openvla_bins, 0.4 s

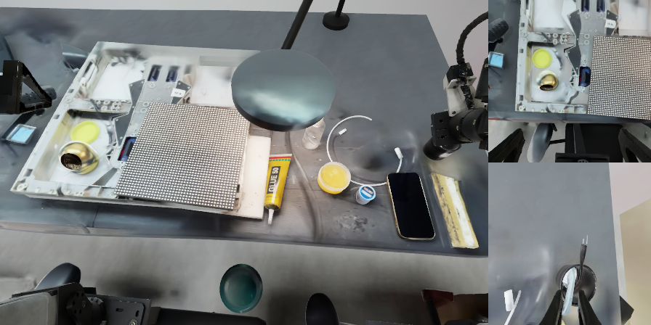R 440 -77 557, 34 -11 93, 93 -11 -35, 17. L -326 -87 359, 4 4 100, 100 3 -4, 93. Camera 566, -3 -48 -87

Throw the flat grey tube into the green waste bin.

104 126 92 118 103 91 0 128 128 128 128 128 128 255
